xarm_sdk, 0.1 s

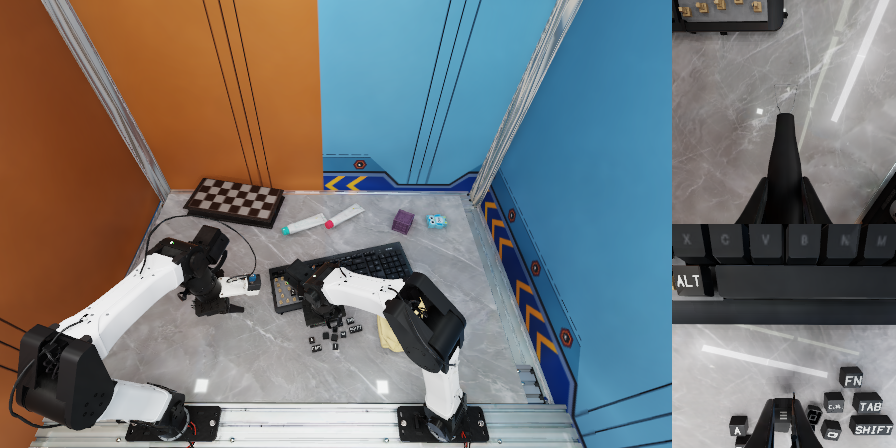R 244 -28 34, 14 2 -99, 25 -97 2, 14. L 235 217 125, 4 -9 -100, -97 -24 -2, 23. Camera -124 -59 885, 64 0 -77, 0 -100 0
right.set_servo_cartesian([244.4, -27.8, 34.2, 179.1, -7.9, 14.7])
right.set_gripper_position(122)
left.set_servo_cartesian([235.5, 217.4, 124.9, -179.1, -5.6, -76.3])
left.set_gripper_position(207)

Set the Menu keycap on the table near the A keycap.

right.set_servo_cartesian([244.4, -28.4, 24.5, 178.7, -7.1, 14.7])
right.set_gripper_position(91)
left.set_servo_cartesian([235.4, 217.2, 125.2, -179.1, -5.6, -76.2])
left.set_gripper_position(0)
